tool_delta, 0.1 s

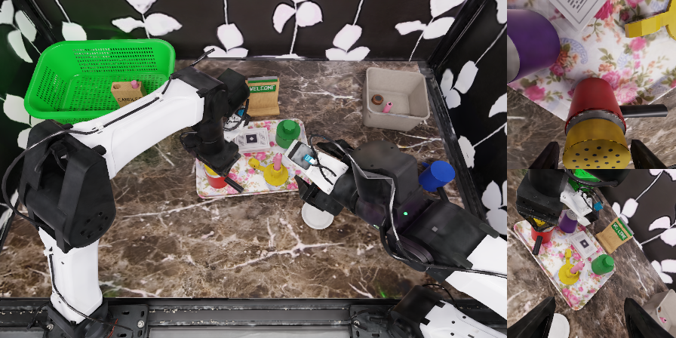R 112 500 265, -44 55 71, 56 -45 70, 65. L -85 632 332, -3 100 -3, 78 0 -63, 65. Camera 719, 1 89 45, 100 -1 0

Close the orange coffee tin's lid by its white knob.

R500500500500500500501 L503500457500504499501
